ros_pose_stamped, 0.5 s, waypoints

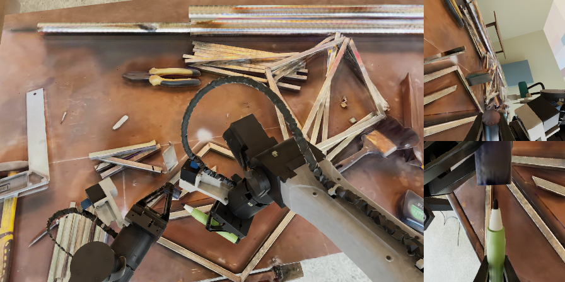R 229 -93 102, 0 55 -84, 67 -62 -41, 16. L 302 -30 141, 69 -72 -11, -12 -25 96, 18. Camera 91 -43 702, 44 -15 -88, -33 -95 0
right_pose: {position: {x: 0.2292, y: -0.0935, z: 0.1020}, orientation: {x: -0.894, y: -0.345, z: -0.104, w: 0.266}}
right_gripper: {position: 0.0162}
left_pose: {position: {x: 0.3024, y: -0.0301, z: 0.1414}, orientation: {x: 0.720, y: 0.184, z: 0.328, w: 0.583}}
left_gripper: {position: 0.0178}

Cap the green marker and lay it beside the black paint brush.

right_pose: {position: {x: 0.2292, y: -0.0935, z: 0.1019}, orientation: {x: -0.894, y: -0.344, z: -0.104, w: 0.266}}
right_gripper: {position: 0.0012}
left_pose: {position: {x: 0.2975, y: -0.0280, z: 0.1251}, orientation: {x: 0.734, y: 0.191, z: 0.317, w: 0.570}}
left_gripper: {position: 0.0039}
